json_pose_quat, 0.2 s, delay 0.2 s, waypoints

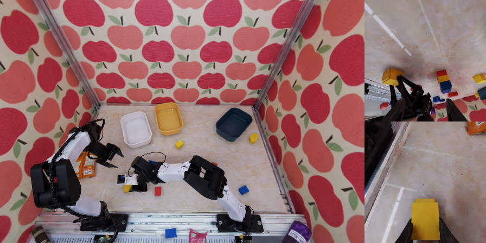R 153 214 28, -15 69 -71, 98 22 1, 31. L 252 276 116, -2 -46 -89, 90 -39 18, 56. Camera -115 -41 894, 63 0 -78, 0 -100 1
{"right": {"position": [0.153, 0.214, 0.028], "rotation": [0.297, -0.577, -0.721, -0.243], "gripper": 0.031}, "left": {"position": [0.252, 0.276, 0.116], "rotation": [0.193, 0.823, 0.518, -0.134], "gripper": 0.056}}

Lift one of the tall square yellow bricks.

{"right": {"position": [0.152, 0.211, 0.016], "rotation": [0.292, -0.585, -0.722, -0.228], "gripper": 0.024}, "left": {"rotation": [0.189, 0.821, 0.522, -0.135]}}
